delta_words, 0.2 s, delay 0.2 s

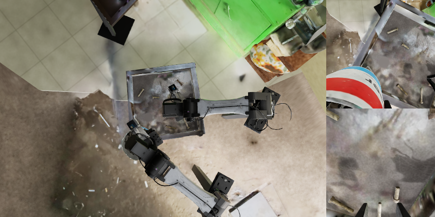R 82 1360 68, -8 99 6, 88 5 47, 35. L -74 1207 -32, -20 86 47, 83 -11 54, 9. Camera 1426, 0 100 5, 100 0 0

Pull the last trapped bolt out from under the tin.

R left 33 up 2 away 22 tipaway 2 ccw 21 open 1 L right 0 tipaway 0 close 9
